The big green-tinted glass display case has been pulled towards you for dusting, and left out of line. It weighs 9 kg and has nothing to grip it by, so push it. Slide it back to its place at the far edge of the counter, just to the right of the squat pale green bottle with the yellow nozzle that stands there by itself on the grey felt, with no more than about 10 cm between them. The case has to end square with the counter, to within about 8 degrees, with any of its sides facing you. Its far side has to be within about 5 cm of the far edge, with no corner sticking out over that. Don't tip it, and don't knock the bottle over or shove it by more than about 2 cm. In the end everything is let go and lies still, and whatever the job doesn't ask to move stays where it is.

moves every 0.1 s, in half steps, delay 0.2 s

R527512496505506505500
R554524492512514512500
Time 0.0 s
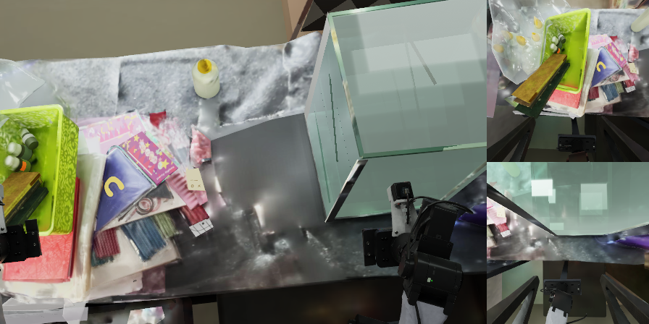C572 R570785308494590544599501511092 L390783310493588547599502512092

R548522493512512512500
R538518502520500513500
R534518513526492514500
R555528512530498519500
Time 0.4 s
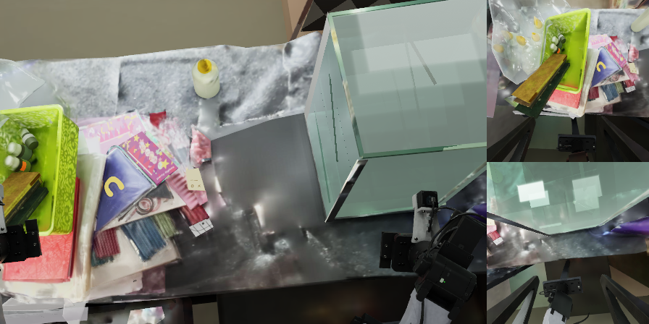C572 R579790305496589545600506498092 L390783310493588547599502512092

R534516515527492512500
R533516525528486514500
R538522532532484519500
R554532528533490525500
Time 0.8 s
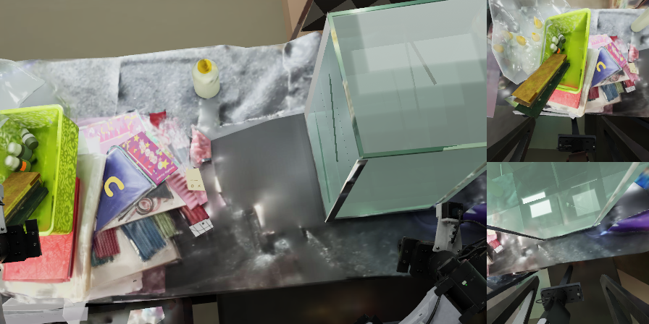C572 R588795304493586551599514491092 L390783310493588547599502512092

R559536535536486528500
R557536541540482528500
R541522538539482522500
R539520540543484525500
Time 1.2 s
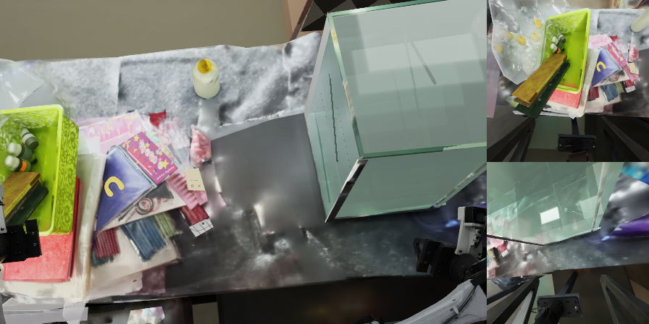C572 R599803306481579559596528493092 L390783310493588547599502512092

R540522544547484527500
R531516537541488524500
R532518543543488525500
R533514549547490525500
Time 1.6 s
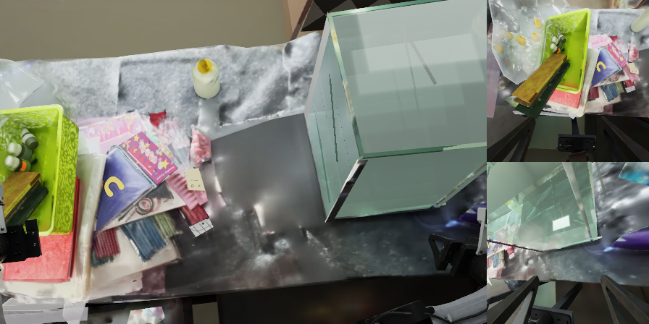C572 R609812311466565568590543504092 L390783310493588547599502512092

R528508545541492522500
R531510553541494522500
R529504561546494519500
R528498559542494518500
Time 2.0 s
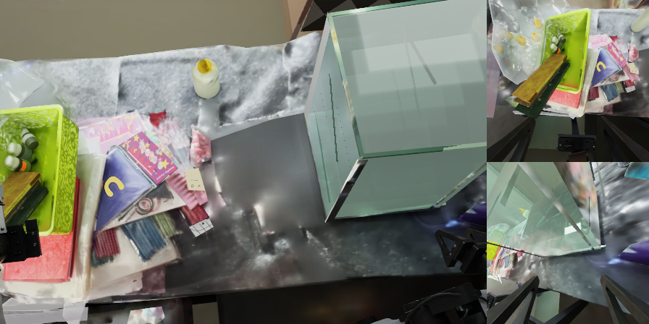C572 R613820317455551573584553515092 L390783310493588547599502512092

R510504568539492522500
R494500578539488522500
R489492575535490523500
R480488568527490524500
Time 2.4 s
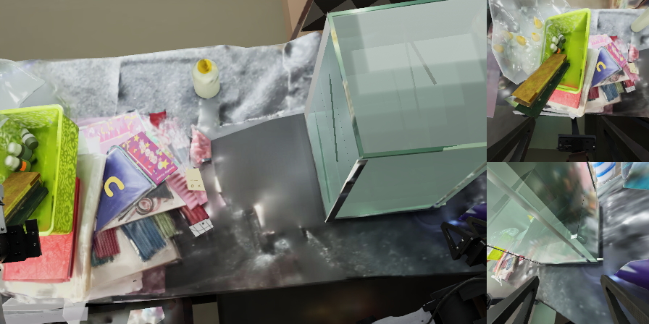C572 R616826325447536577579554528092 L390783310493588547599502512092

R475480557521494525500
R480472541515498522500
R479474535509498522500
R479476531507498523500
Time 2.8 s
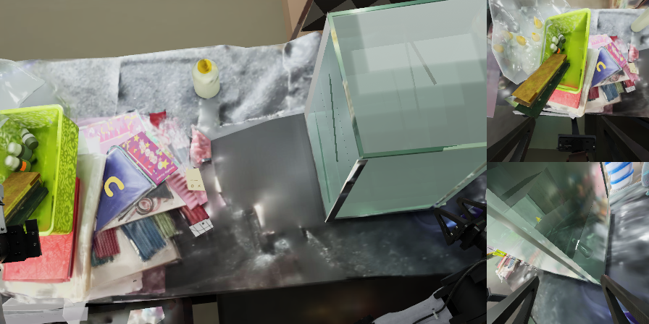C572 R613829335439526575574554541092 L390783310493588547599502512092

R484476526505498523500
R480478523503498523500
R479476517501500522500
R479474517501502522500
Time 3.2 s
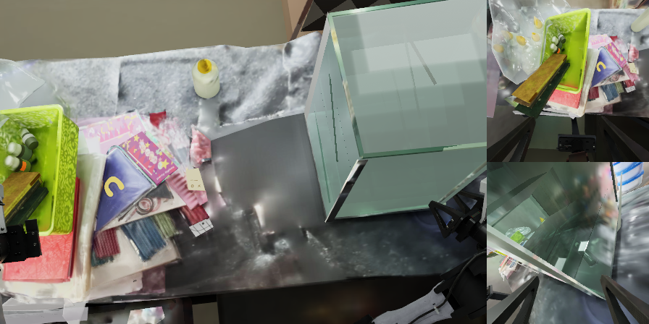C572 R611829338436524573571554545092 L390783310493588547599502512092

R475474519500500524500
R470472522500498524500
R466472523500498524500
R464472523498498526500
R465474521498498526500
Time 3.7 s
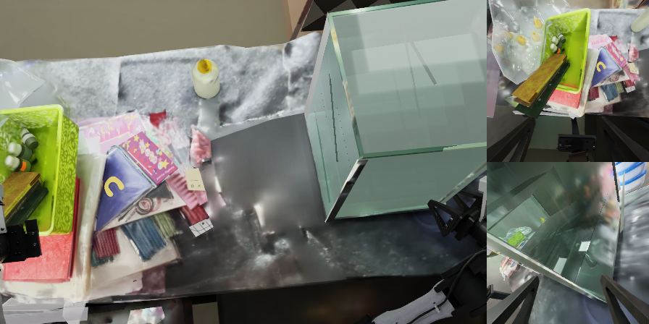C572 R611828339436523573571554545092 L390783310493588547599502512092

R465474521498498526500
R465474521498498526500
R465474521498498526500
R465474521498498526500
R465474521498498526500
R465474521498498526500
R465474521498498526500
R458474524498496528500
R454474525496494528500
R445476530496492530500
R438476533493492531500
R432478536493492531500
R425478541493490531500
R417478544493490531500
R409476551495490532500
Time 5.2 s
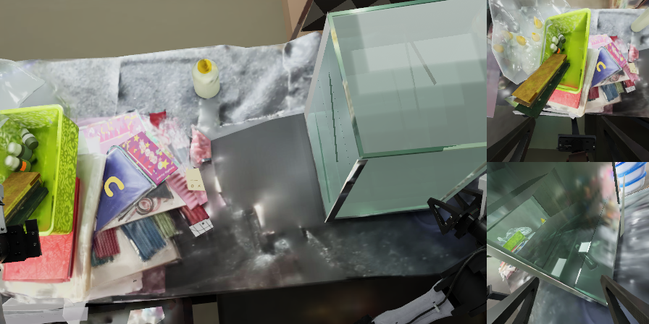C572 R611828340436523573571553546092 L390783310493588547599502512092

R402476558497490532500
R395474565497488532500
R389472568499486532500
R387470568499484534500
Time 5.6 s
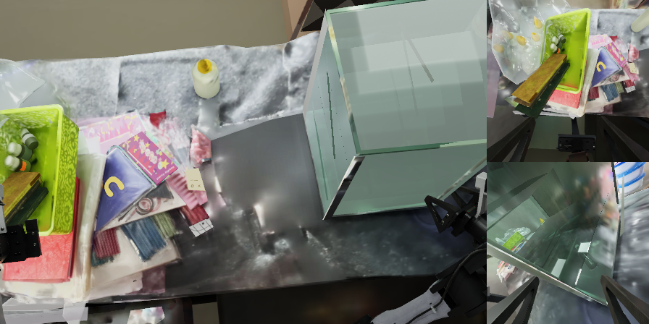C572 R609828342437523574573552545092 L390783310493588547599502512092

R500500500500500500500
R500500500500500500500
R500496498
R502490498
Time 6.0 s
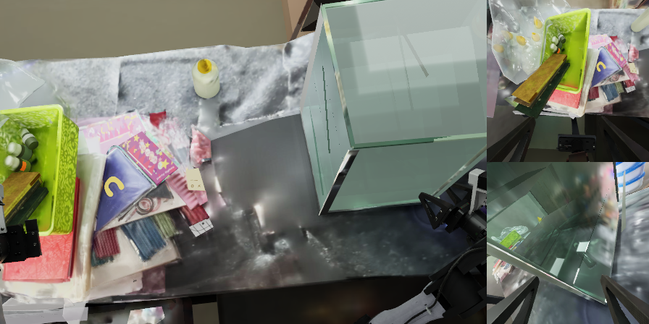C572 R607831343438526574574550545092 L390783310493588547599502512092

R503492496499500508500
R495494495496500512500
R495494495496500514500
R495492495496500514500
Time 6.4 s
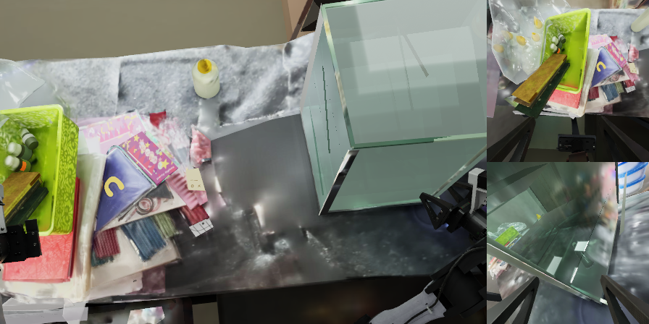C572 R608830343437527573575547547092 L390783310493588547599502512092

R495492495496500514500
R495492495496500514500
R494492497496502514500
R484486502495500521500
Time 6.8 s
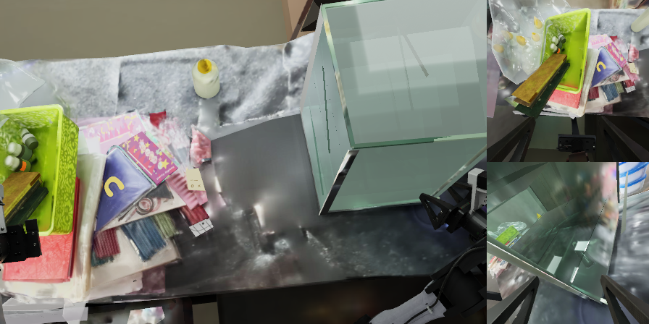C572 R608831343437527573575546547092 L390783310493588547599502512092

R473482506494498527500
R466478509493498533500
R462474513492496537500
R459470514494496540500
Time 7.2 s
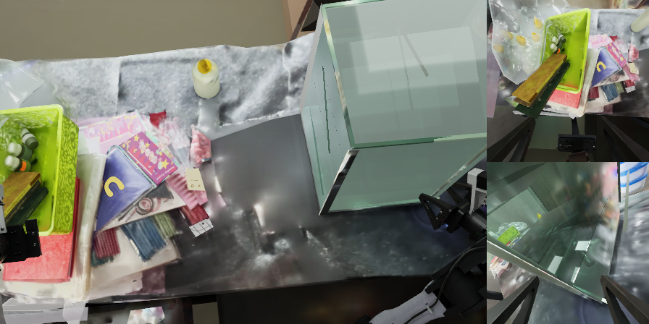C572 R607830343436527572574548547092 L390783310493588547599502512092

R453468517494496542500
R447466516496496542500
R443464518496496542500
R436462521493494546500
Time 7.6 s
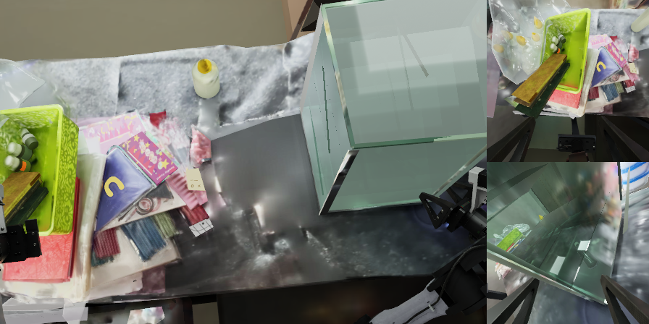C572 R607830343435526572572551547092 L390783310493588547599502512092

R430460522493494549500
R425458527495494550500
R419458530495494550500
R414456536495492548500
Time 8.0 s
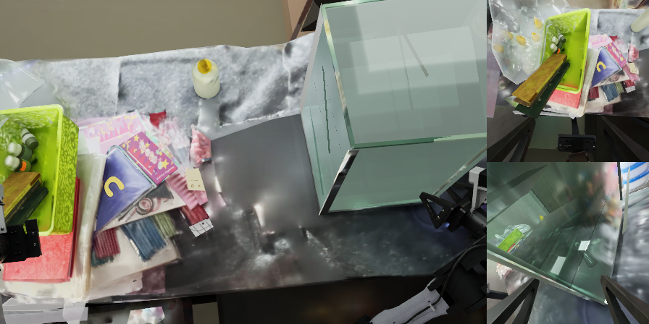C572 R607830343435525572571552547092 L390783310493588547599502512092

R407456541497492548500
R400456544499492546500
R394454549499490546500
R389454554499486544500
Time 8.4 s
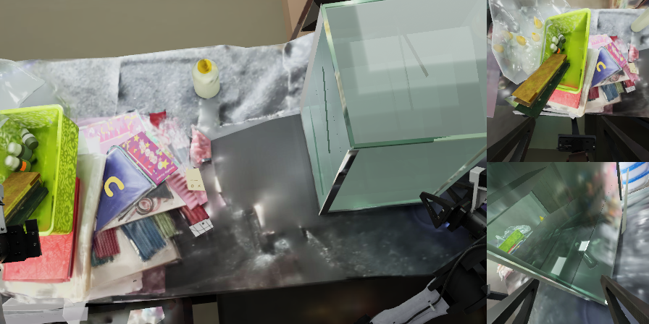C572 R607830344435524572571553546092 L390783310493588547599502512092

R500500500500500500500
R500500500500500500500
R496498499
R494496501
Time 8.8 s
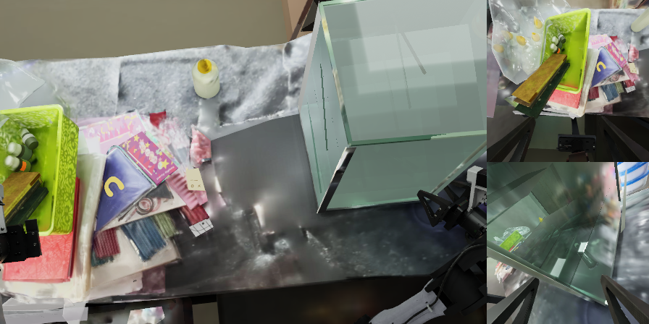C572 R606830344436524573572552546092 L390783310493588547599502512092

R496494501
R496492501
R496492501501500506500
R496492501501500506500
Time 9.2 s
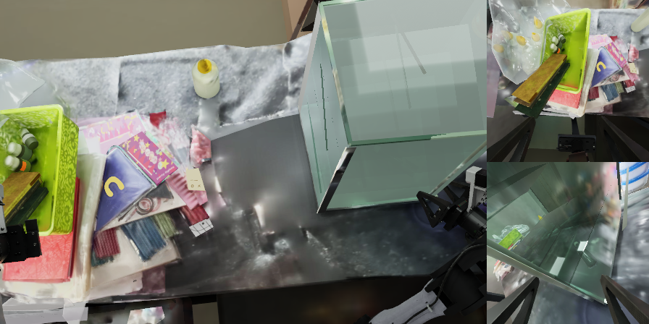C572 R606831344436525572573551546092 L390783310493588547599502512092

R503472496501500510500
R507452491500502516500
R507418491496504526500
R501396490492506537500
R491392495492508543500
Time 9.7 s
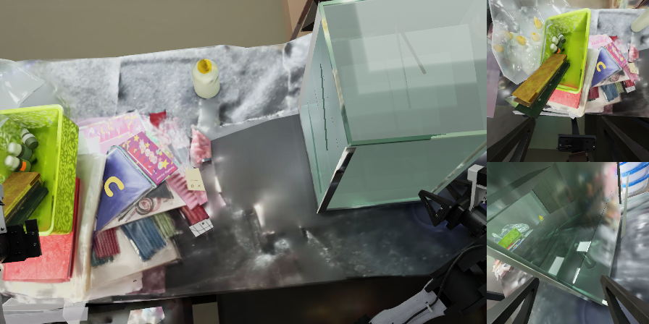C572 R608827344436525572573549548092 L390783310493588547599502512092

R481392503492510543500
R468416509494508540500
R461428516495504532500
R454436522498500526500
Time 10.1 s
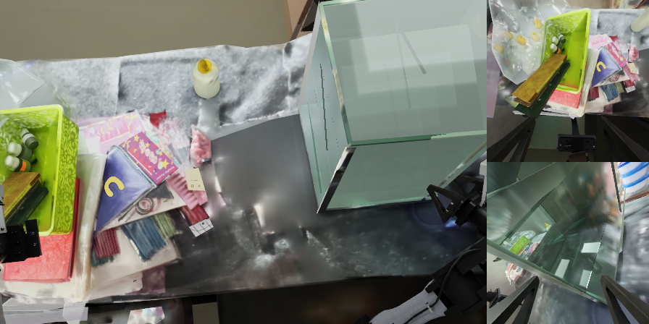C572 R608818344435521573568559544092 L390783310493588547599502512092

R448444527500498526500
R440446534502498527500
R432444538504496529500
R427444542506494529500
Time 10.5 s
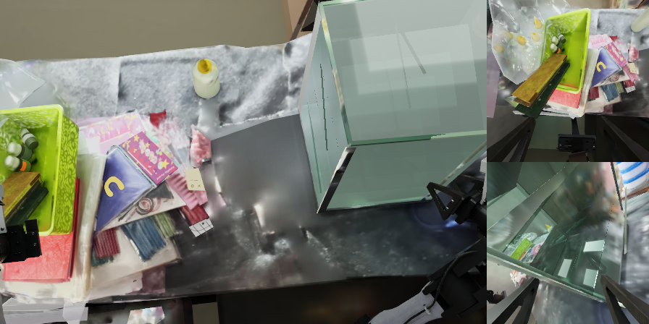C572 R607816344435524572568560542092 L390783310493588547599502512092

R425444543507492531500
R418442547507488531500
R414442546507486533500
R410442545509486536500
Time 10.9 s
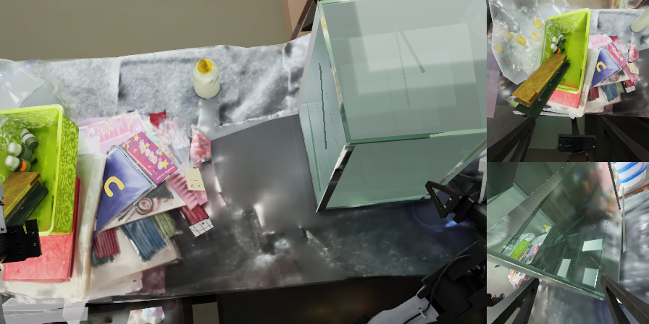C572 R606816345436526573569560539092 L390783310493588547599502512092

R406440547509486536500
R402440548511486536500
R400440550511486536500
R398438550513484538500
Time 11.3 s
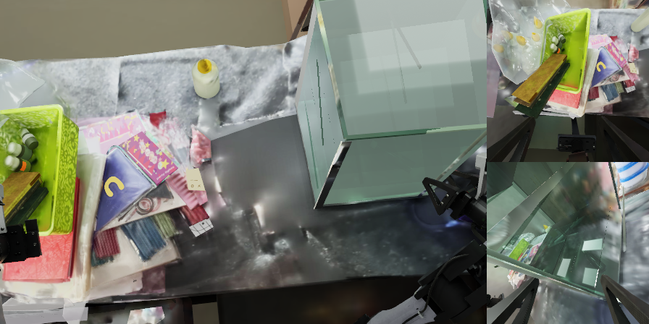C572 R605816347436526573570560539092 L390783310493588547599502512092

R398438548513482538500
R396438547513480538500
R397436543513478538500
R383434549515476539500
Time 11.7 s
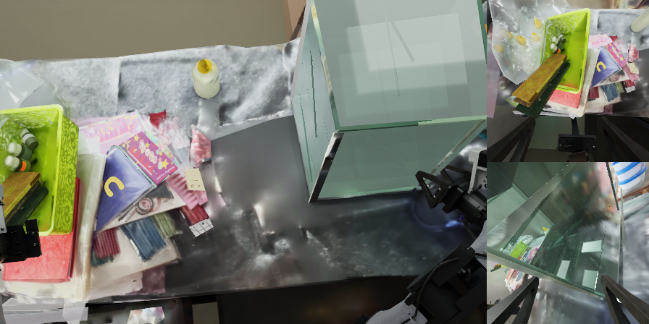C572 R602816350438525575571560538092 L390783310493588547599502512092

R381434551513470536500
R380434545513466534500
R381434539511464532500
R378436532510462530500
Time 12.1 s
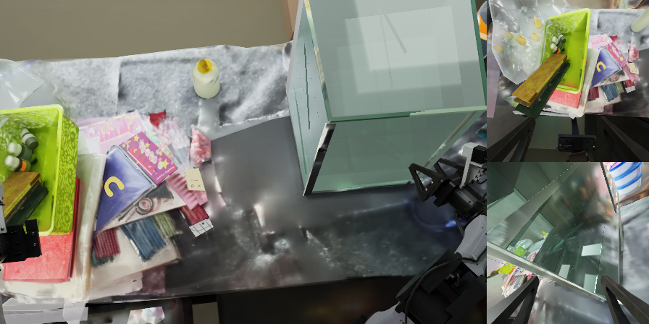C572 R598816356440522577570561537092 L390783310493588547599502512092

R375436528510462526500
R371438527511460524500
R367438527509458522500
R365438524509458520500
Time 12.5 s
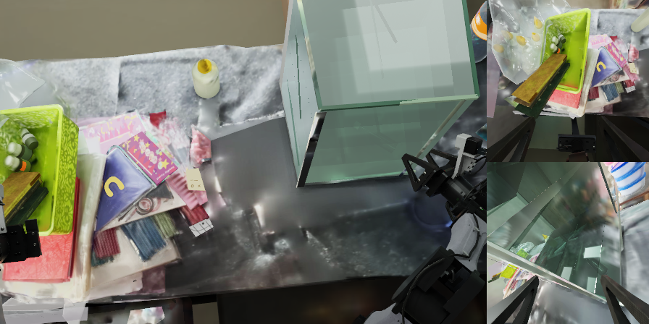C572 R594816360440519578569563537092 L390783310493588547599502512092

R363440524510458518500
R366440520510456518500
R364442520510456516500
R366442517512456516500
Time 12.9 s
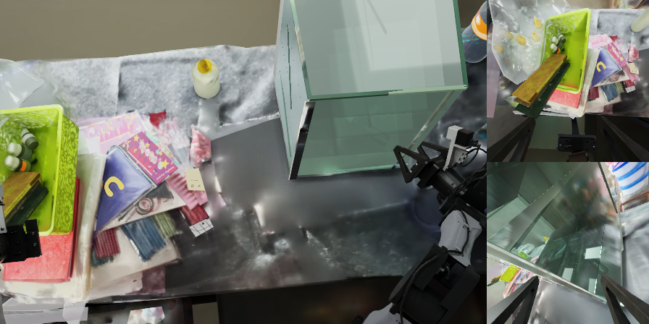C572 R590815364440519578568563537092 L390783310493588547599502512092

R368444517512456514500
R368444515512456514500
R371444513514456512500
R371446513514456512500
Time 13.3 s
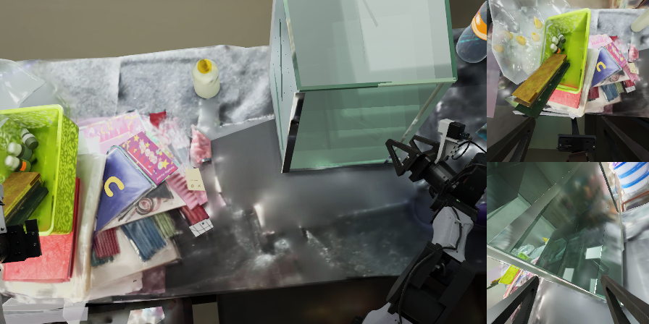C572 R586815368440520578568564536092 L390783310493588547599502512092

R371446513514454512500
R371446513515454510500
R373446513517454511500
R377446510517454511500
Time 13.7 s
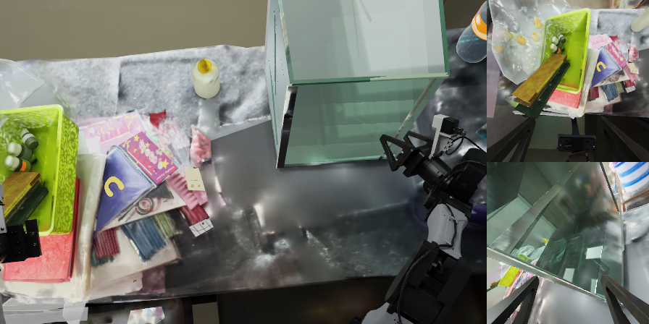C572 R583815370440520578567565535092 L390783310493588547599502512092

R375448512517454511500
R373448511517454509500
R375448510517454509500
R375448510517454509500
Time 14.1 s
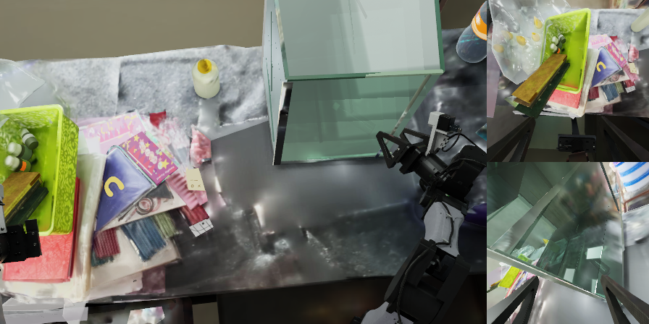C572 R581815372440520578567565535092 L390783310493588547599502512092

R375448510517454509500
R377448508517454509500
R380448506517454509500
R382448505517454509500
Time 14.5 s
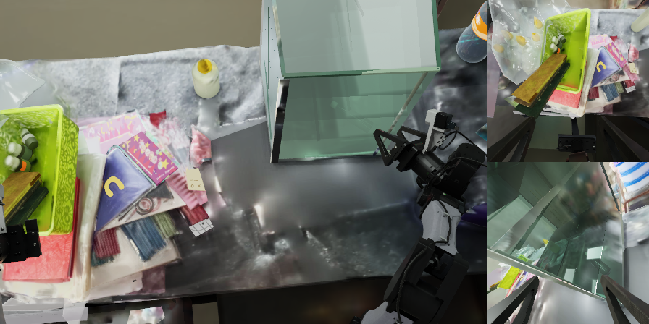C572 R580815373440520578567565535092 L390783310493588547599502512092

R384448503517454509500
R500500500500500500500
hold
R494498499
